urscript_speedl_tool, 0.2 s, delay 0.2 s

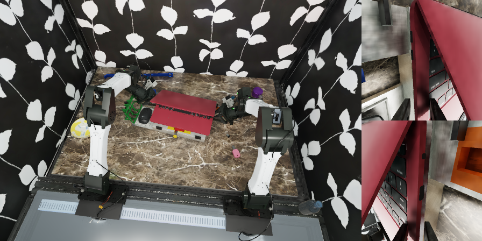R 177 848 564, -74 64 20, 62 77 -17, 19. L -111 845 647, 70 71 -5, 69 -70 -19, 21. Camera 909, 1 84 54, 100 -2 0

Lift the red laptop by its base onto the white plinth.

speedl(in_tool([-0.004, 0.023, 0.019, 0.00, 0.00, 0.00]), a=5) # right
rq_move(221) # right
speedl(in_tool([-0.010, -0.023, 0.024, 0.00, 0.02, -0.01]), a=5) # left
rq_move(216) # left
